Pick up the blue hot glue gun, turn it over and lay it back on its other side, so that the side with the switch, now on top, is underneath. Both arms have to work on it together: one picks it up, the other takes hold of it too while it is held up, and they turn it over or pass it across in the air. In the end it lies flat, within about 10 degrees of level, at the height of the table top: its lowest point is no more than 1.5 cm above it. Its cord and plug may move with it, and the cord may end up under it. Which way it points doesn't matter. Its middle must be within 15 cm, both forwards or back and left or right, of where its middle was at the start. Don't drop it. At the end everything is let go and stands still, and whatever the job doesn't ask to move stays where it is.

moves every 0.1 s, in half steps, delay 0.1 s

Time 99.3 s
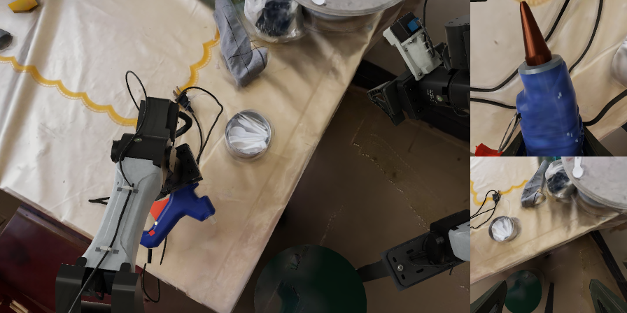C573 R561708347458578546578505563088 L480746307518598513591478535050

R435520460505472523500 L521422507528514470490
R427520462511468526500 L524420506532516467490
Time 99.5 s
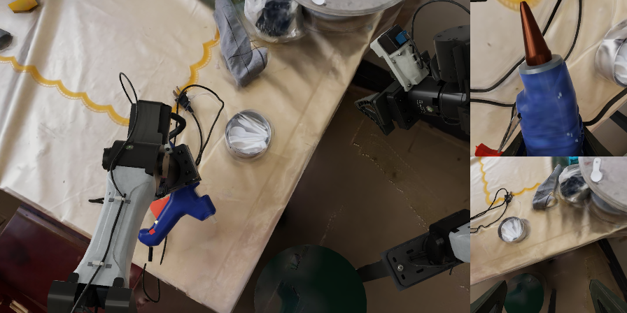C573 R556710344451575544573507568088 L481742307525595518590471532050

R440516463506474522500 L520430504527514471490
R441520459505472521500 L525424504531516469490
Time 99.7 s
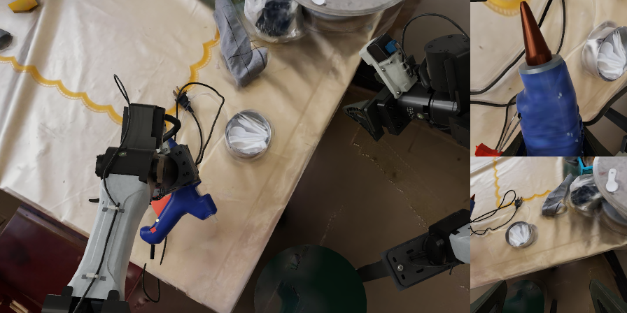C573 R550712342444570543567508574088 L481739307531592523589463527050

R432520461509468525500 L529418505533518465490
R448514462505472521500 L523430504527516471490
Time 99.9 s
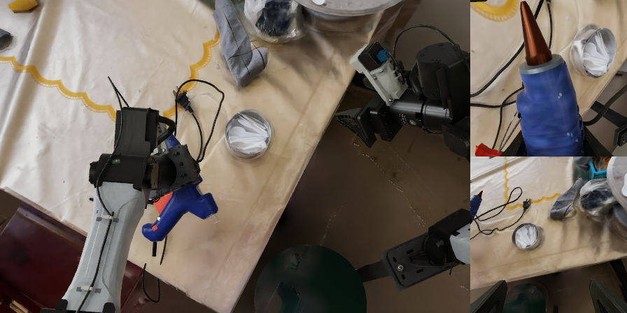C573 R546714341437566542561509578088 L482736307538589527587456523050

R448518458505470521500 L528424504529516468490
R435514460512466525500 L530418503534518464490
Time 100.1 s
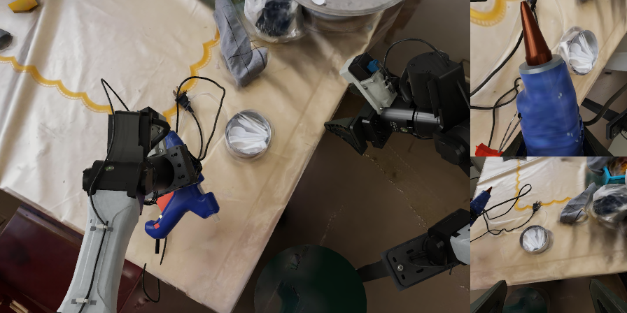C573 R541716339432562538556510582088 L483733307544584531584450518050

R427524451511460526500 L534410500538520459490
R428528447509456525500 L535402499542522457490
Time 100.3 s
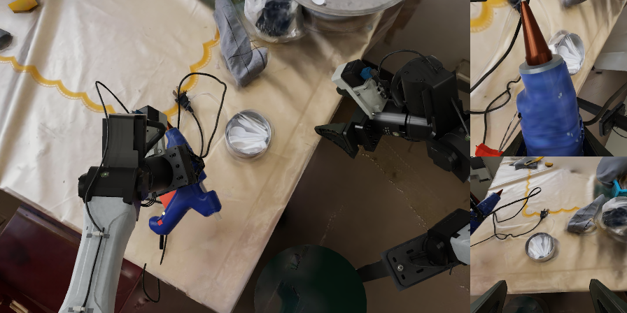C573 R536717337425555536548509587088 L484730307551579535581442512050

R432530449509456525500 L539400496540524456490
R432536449508454523500 L538402493538526455490
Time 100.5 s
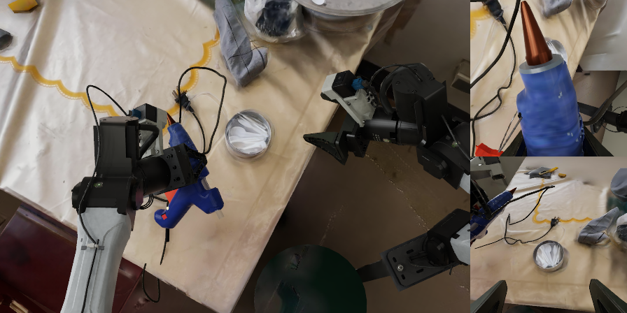C573 R530718334417547531539508592088 L486726308559570541576435504050

R436536447508454523500 L537404491538526455490
R437534448508454523500 L534404487540526456490
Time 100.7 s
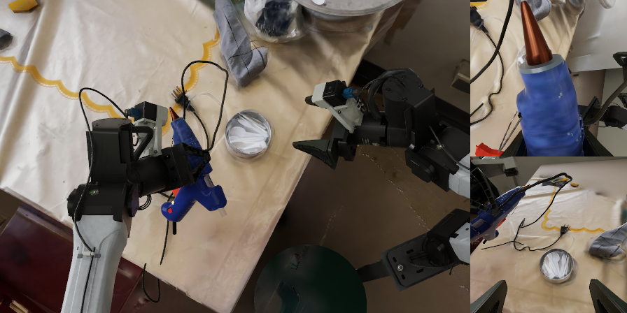C573 R524720332411539524529506596088 L487722308567560544569428494050

R442532448509454521500 L532406483538526455490
R445532447507452520500 L530406482537526454490
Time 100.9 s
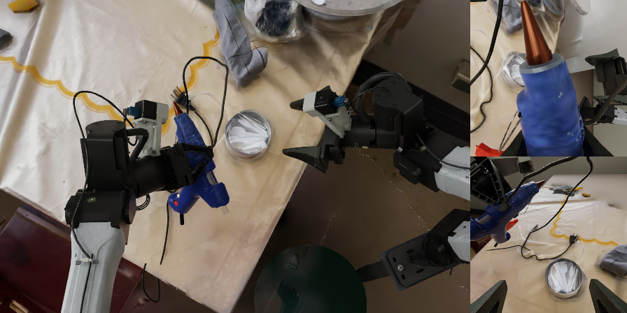C573 R519721329407532517519503598088 L489719309574549547562423483050

R449532447509452521500 L527412480532526454490
R451530448509452521500 L522418476527526455490
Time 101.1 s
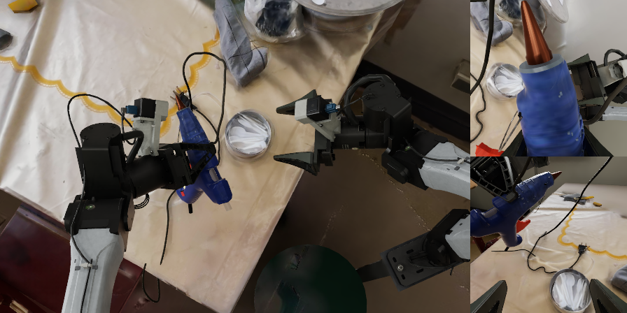C573 R514723326403525508508500600088 L490715310580536548553420472050

R455530446510452519500 L518426471521524461490
R460526448508454518500 L514436471515522467490
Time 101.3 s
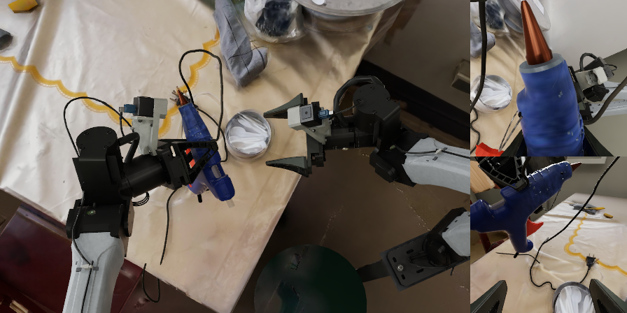C573 R509724324402518499498496600088 L491712310585524548544419462050

R471516457507464513500 L510448474509518475490
R474508463505468512500 L505456478506516481490
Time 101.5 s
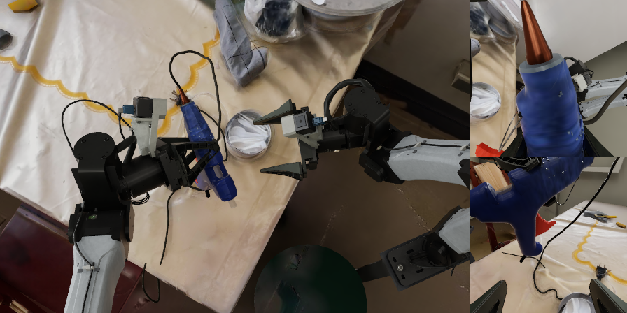C573 R507727320402514489488493599088 L492709309588515545537418456050

R472494471510470515500 L502464483506514485490
R472494476510472515500 L500468488507512488490
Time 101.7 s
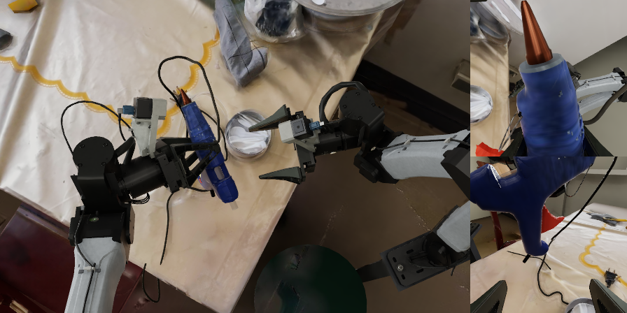C573 R505728318402511483482492598088 L493707309590510543532418453050

R475494479508474514500 L499474490504510489490
R480492482506480510500 L497484494500508491490
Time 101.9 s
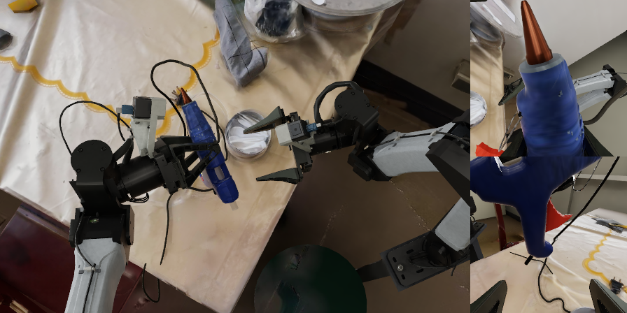C573 R504729317403508478477489597088 L493705308591506542529418450050

R480492482506480510500 L497488494500506491490
R480490482508480511500 L496486495504506493490
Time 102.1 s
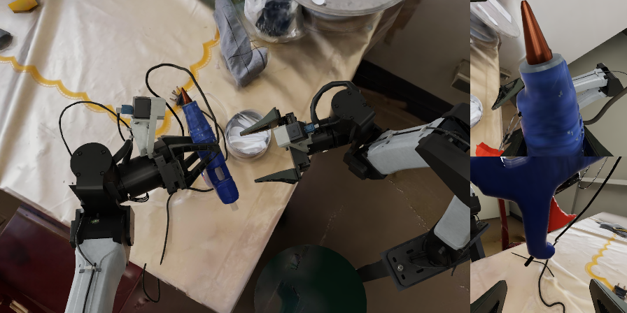C573 R503729316403506475474487596088 L493704308591504541526418449050

R477494483507478513500 L495484497504506493490
R480496482506480510500 L494486499501506494490
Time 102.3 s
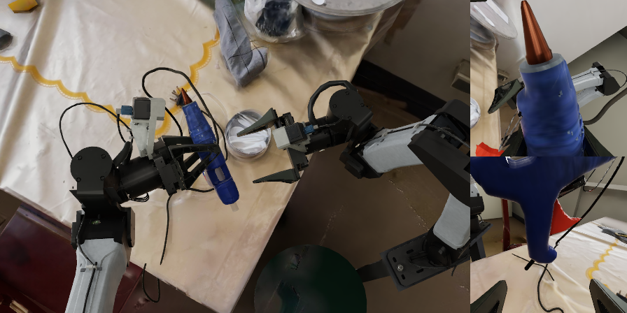C573 R502729315404504471471483594088 L494704308592502540524418448050

R485496485502486505500 L496490500500504496490
R491492488501490503500 L496492500
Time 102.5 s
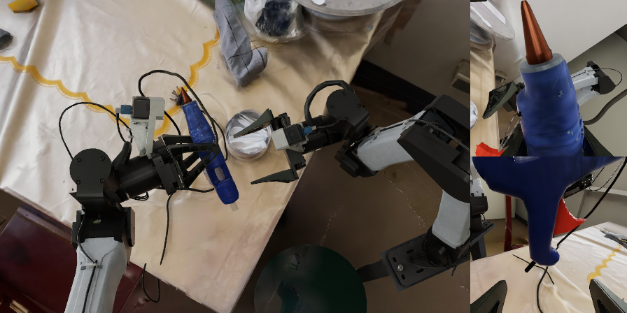C573 R501729315405502468468481593088 L493704308592500539523418447050

R491490491501492503500 L496492500
R490490492501494503500 L496490500
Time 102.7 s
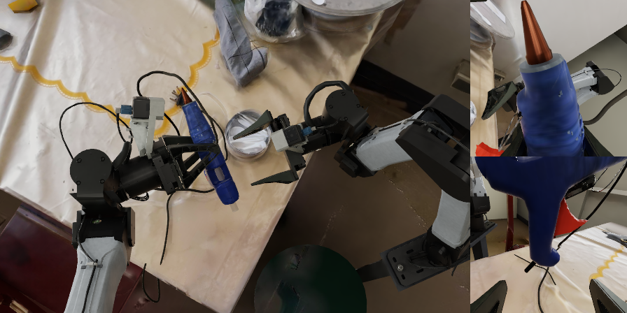C573 R501729314406502467467481593088 L494704307592500539522417449050

R489490494501494503500 L496490500
R489490494501494503500 L495490502
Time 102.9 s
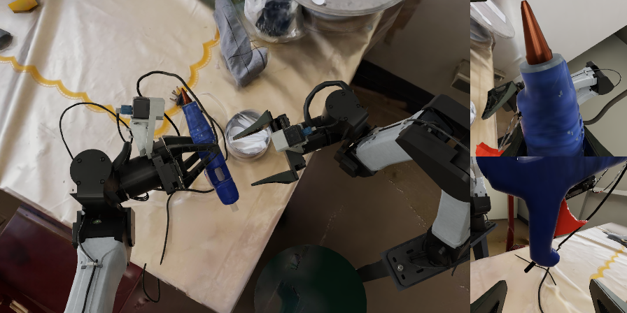C573 R501729314406502467467481592088 L494704307592500539522417449050

R489490494501494503500 L495488502
R490492492501494503500 L495488502
R490492492 L495488502
R494494494 L495488502
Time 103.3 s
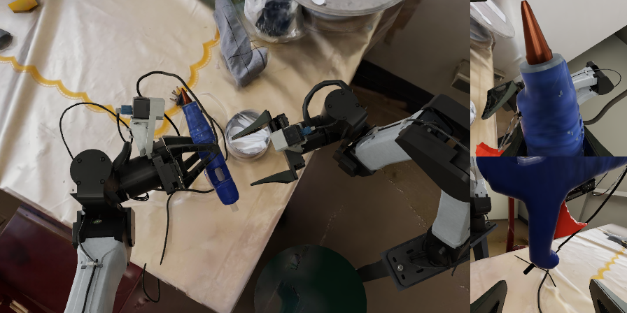C573 R501729314406502466466481592088 L494704307592500539522417449050

R495494497 L495488502
R495494497 L495488502
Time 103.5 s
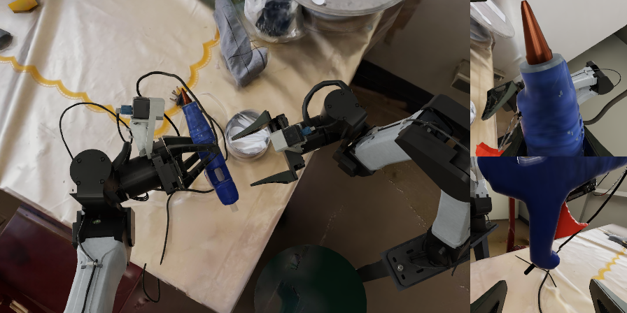C573 R501729314406502465466481592088 L493704307592500539521417449050

R495494497 L497490501
R495494497 L499490502
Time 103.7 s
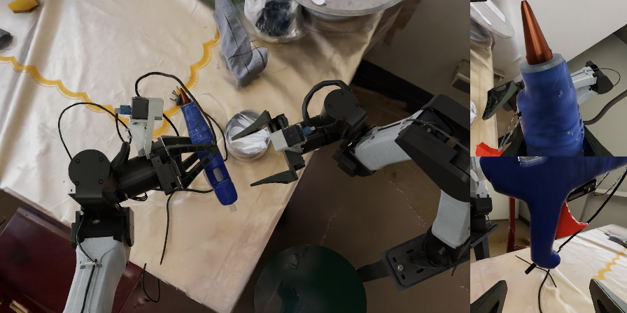C573 R501729313406502465466481592088 L493704307592500538521417448050

R495494497 L499490502
R495496497 L498490504
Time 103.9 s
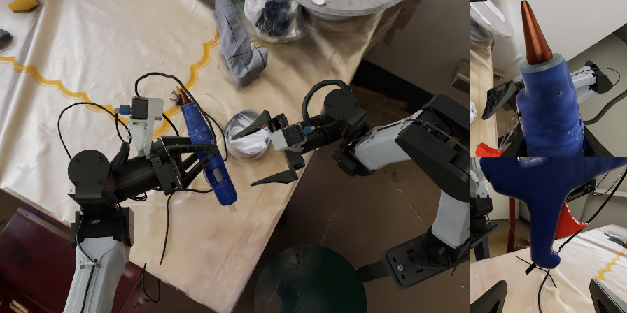C573 R501728314406502465465481592088 L493704307592500538521417448050

R495496497 L498490504
R495496497 L498490504
R495496497 L500490504
R496498495 L500490504
R496498495 L500490504
R496498498 L500490504
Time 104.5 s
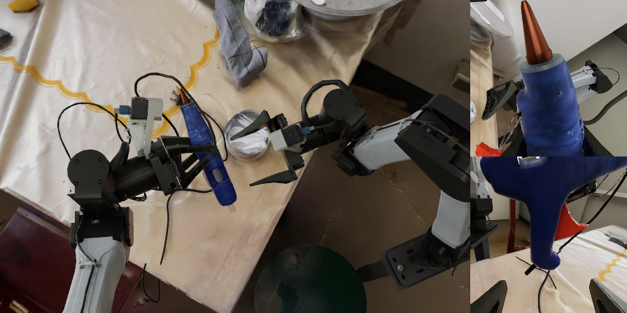C573 R500728313406501465465480592088 L493704307593500538521417448050

L500490504
L500490504
L501492503
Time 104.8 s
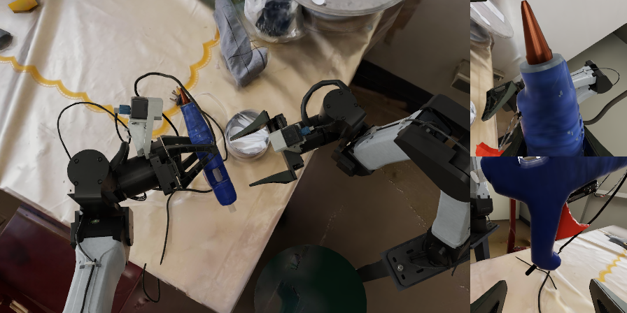C573 R500728313407501465465480592088 L493703307593500538521417448050

L499496502
hold
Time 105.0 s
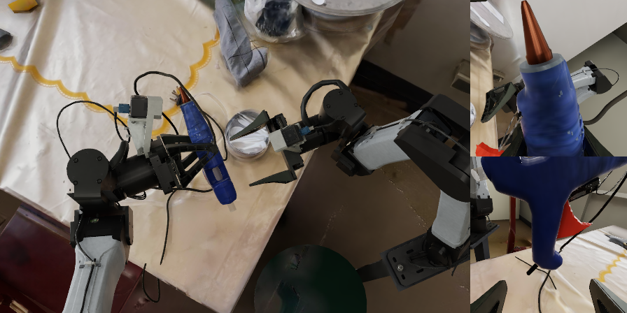C573 R500728313407501464465480592088 L493703307593499538521418447050

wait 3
R482502488494502499500
R464504478487504500500
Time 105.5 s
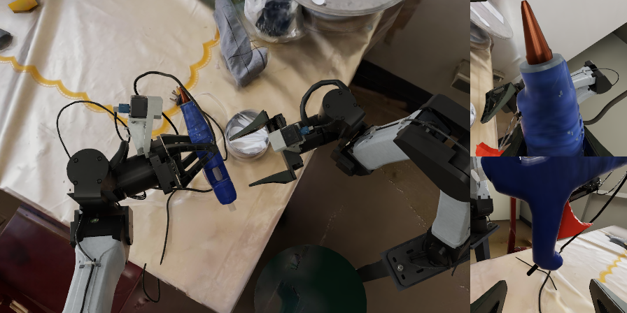C573 R500728313407501464464480591088 L493703307593499538521418447050

R452504476488506498500
R453506490489510496500
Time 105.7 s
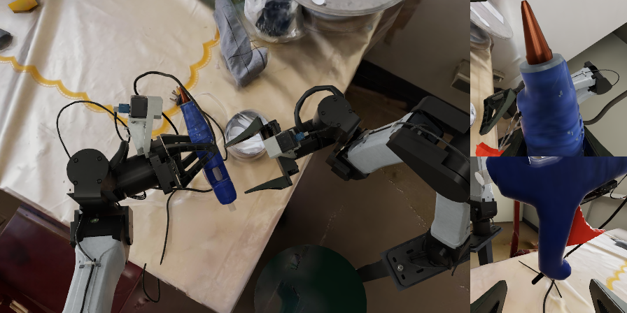C573 R497728309408500461462482591088 L493703307593499538521418447050

R458500502494512499500
R465502506495510497500
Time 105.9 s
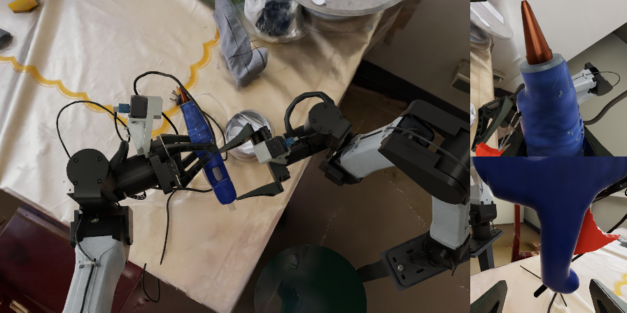C573 R493728307408499461462484591088 L493703307593499538521418447050

R475504509495510497500
R480502507496508498500
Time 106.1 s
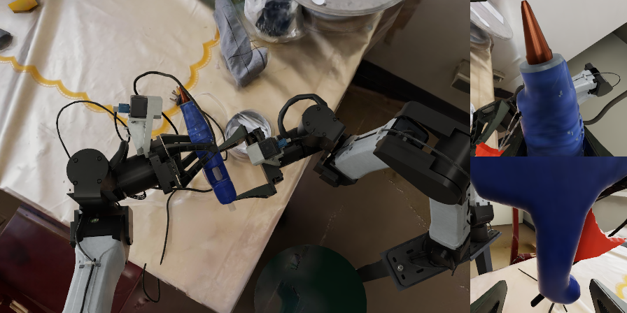C573 R491728306408499462462485591088 L493703307593499538521418447050

R483504507497508496500
R481502506499508497500
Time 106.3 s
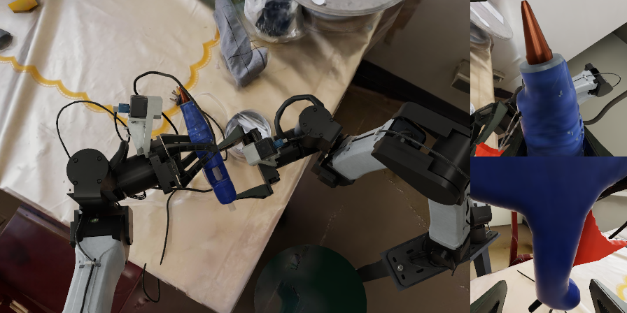C573 R489728306407499462463486592088 L493703307593499538521418447050

R479502505500508500500
R479500505500508500500
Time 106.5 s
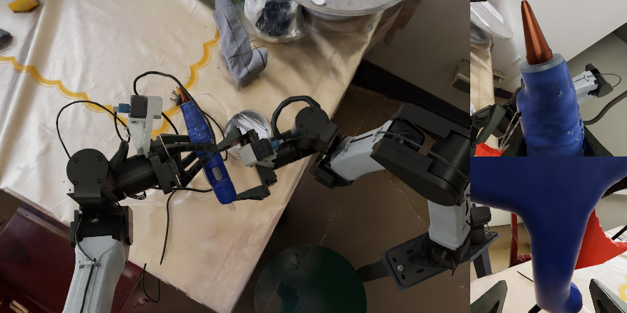C573 R488728306407499462463486592088 L493703307593499538521418447050

R484504505501506498500
R489502508500506500500
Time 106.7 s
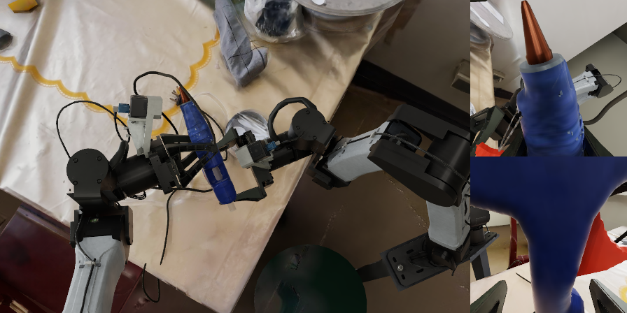C573 R487728305407499463463486592088 L493703307593499538521418447050

R494502511500506500500
R497504510501506498500
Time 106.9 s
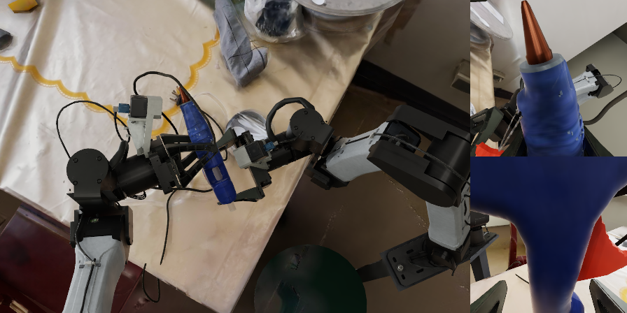C573 R486728305407499463463486592088 L493703307593499538521418447050

R497500510500506500500
R497500510500506500500
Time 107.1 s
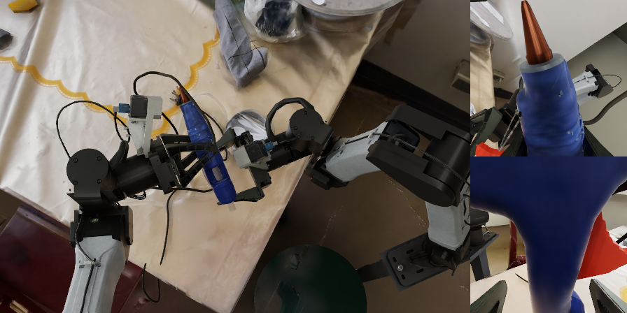C573 R486728305407500463463486592088 L493703307593499538521418447050

R497500510500506500500
R497500510500506500500
R497500510500506500500
R497500510500506500500
R498500508
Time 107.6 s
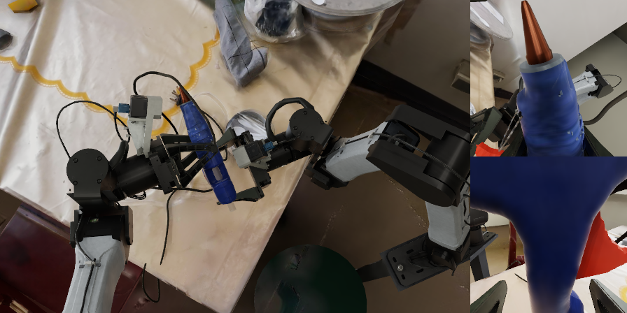C573 R486728305407500463464486592088 L493703307593499538521418447050

R497500505
hold
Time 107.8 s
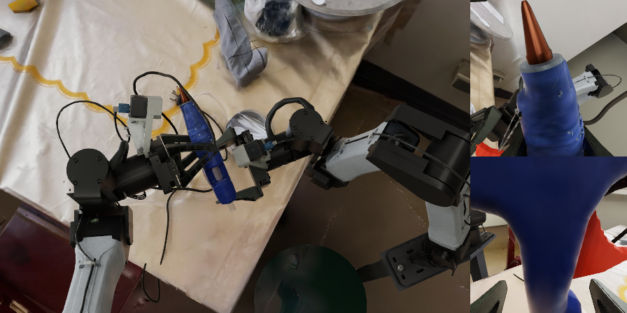C573 R485728306407500465465486593088 L493703307593499538521418447050

hold
hold
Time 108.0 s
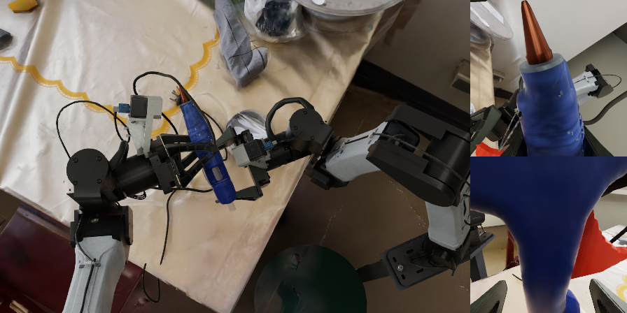C573 R485728306406499465465486593088 L493703307593499538521418447050

hold
R500500500500500500460
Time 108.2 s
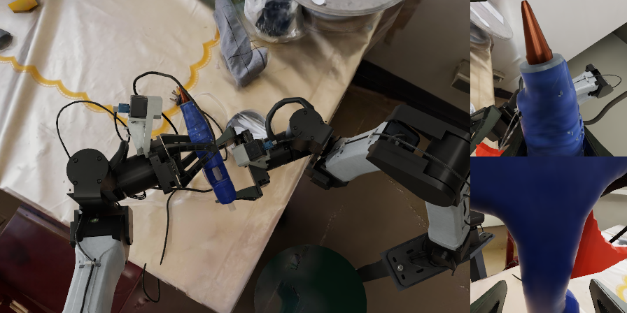C573 R485728306406499465466486593088 L493703307593499538521418447050

R500502500500500500460
R500502500501500498460
